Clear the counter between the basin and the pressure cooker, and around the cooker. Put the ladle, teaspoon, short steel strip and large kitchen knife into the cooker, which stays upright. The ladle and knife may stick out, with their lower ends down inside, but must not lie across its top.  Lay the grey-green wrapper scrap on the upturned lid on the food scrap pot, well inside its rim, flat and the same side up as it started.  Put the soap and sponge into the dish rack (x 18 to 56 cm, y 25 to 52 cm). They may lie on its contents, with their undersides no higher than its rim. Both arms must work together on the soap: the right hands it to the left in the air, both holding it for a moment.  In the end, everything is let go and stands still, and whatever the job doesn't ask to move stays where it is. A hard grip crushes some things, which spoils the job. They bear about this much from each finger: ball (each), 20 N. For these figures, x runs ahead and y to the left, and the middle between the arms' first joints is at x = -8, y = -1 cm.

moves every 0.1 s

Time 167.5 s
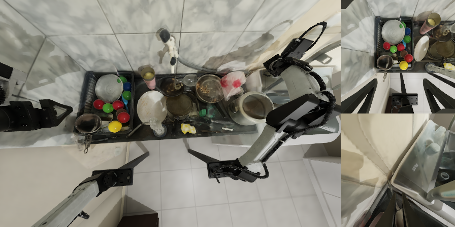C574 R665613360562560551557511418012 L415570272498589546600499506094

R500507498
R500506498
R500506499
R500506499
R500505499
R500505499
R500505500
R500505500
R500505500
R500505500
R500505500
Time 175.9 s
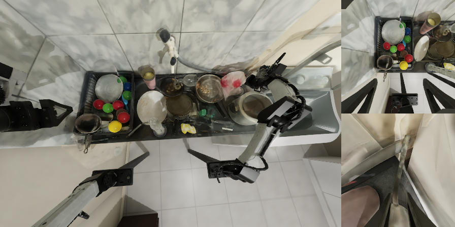C574 R653655360505582557591520464028 L415570272498589546600499506094

R485532497495497504490
R486527497496498504495
R488519498497498503500
R490518496496499503500
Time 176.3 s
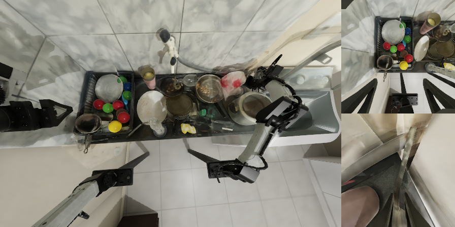C574 R652658361502582557592521466021 L415570272498589546600499506094

R492518495496499502500
R493517494496500502492
R493517493495500502492
R495518493495500501500
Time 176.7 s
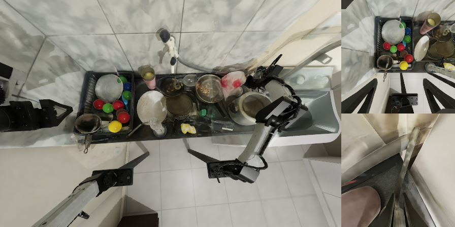C574 R651658362501581558592522467015 L415570272498589546600499506094

R495518492495500501500
R495518492495500501500
R495518492495500501500
R495518492495501501500
R495518492495500501486
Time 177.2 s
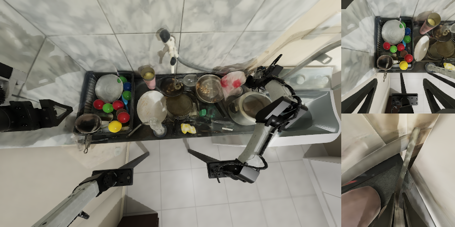C574 R651658362501581558592522467009 L415570272498589546600499506094

R495518492495500501486
R495520491494501501500
R495520490494501501500
R495520490494501501500
R495520490494501501500
R495520490494501502500
R495520490494501502500
R495520490494501501500
R495520490494501501500
R495520490494501501500
R495520490494501502500
R495520490494501502500
R495520490494501501500
R497514491495502503500
R499508493496504504500
R501502493496504504500
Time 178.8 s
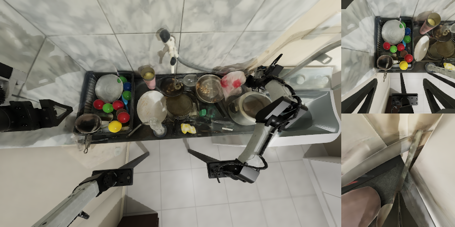C574 R651657362501581559592523467000 L415570272498589546600499506094

R502497493496503504500
R502497493496503504540
R502498493497503503540
R502496494497503503532
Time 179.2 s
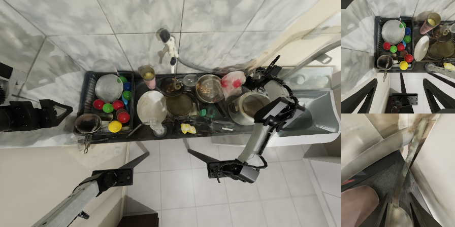C574 R651660361499583556591523466041 L415570272498589546600499506094

R504488497500503502509
R505483499501503501505
R506481501502503500500
R506481501502503500500
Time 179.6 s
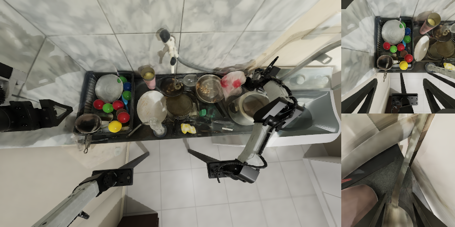C574 R650662360499584554591524465048 L415570272498589546600499506094

R506481501
R504485501
R503489502
R502490502
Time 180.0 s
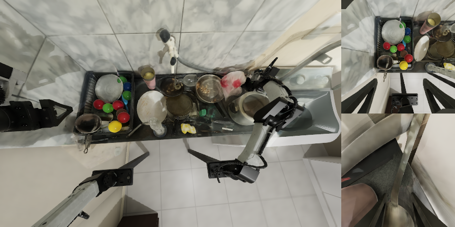C574 R649663359498585553590525463048 L415570272498589546600499506094

R504490504504501498500
R504488507505500497500
R504488507505500496500
R503491507505500496500
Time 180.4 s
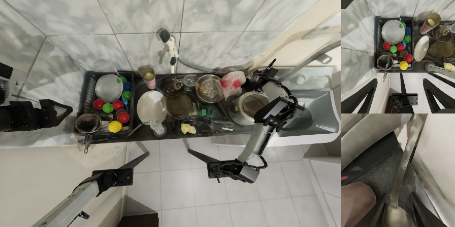C574 R649664358498585552589526463048 L415570272498589546600499506094

R502493507505500497500
R502495506504500497500
R502495506504500497500
R502494505503500497500
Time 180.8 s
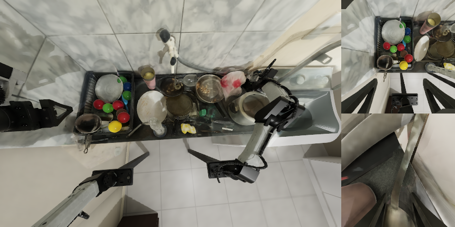C574 R649665358498584554589526463048 L415570272498589546600499506094

R503494505503500497500
R502494505503500497500
R502494505503500497500
R503494505503500497500
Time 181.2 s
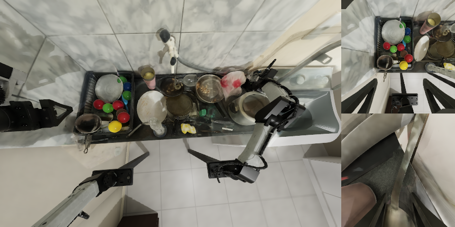C574 R649665359498584554589526463048 L415570272498589546600499506094

R502494505502500497500
R502495504
R502495503
R502495503
R501495502
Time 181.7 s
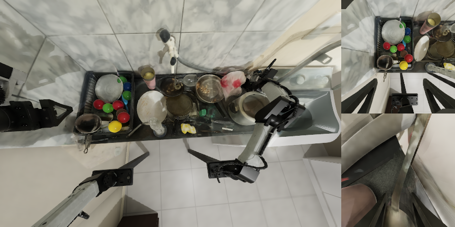C574 R649664359499583555590526464048 L415570272498589546600499506094

R501495502
R501496502
R501496501
R501495501
R501496501
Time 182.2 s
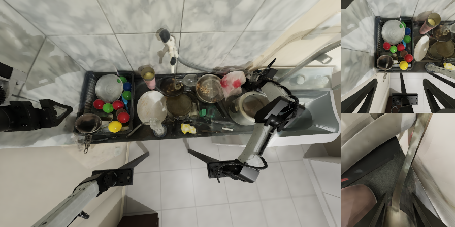C574 R649664360499583555590525464048 L415570272498589546600499506094

R501496501
R501498501
hold
hold
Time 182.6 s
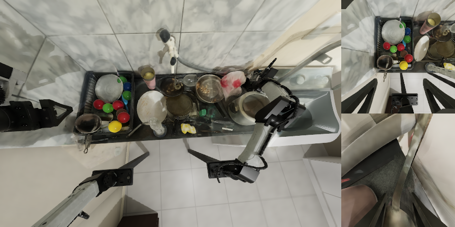C574 R649664360499583555590525464048 L415570272498589546600499506094

R501498500500500500478
R501497499500500500478
R501497499500500500480
R501497499500500500491
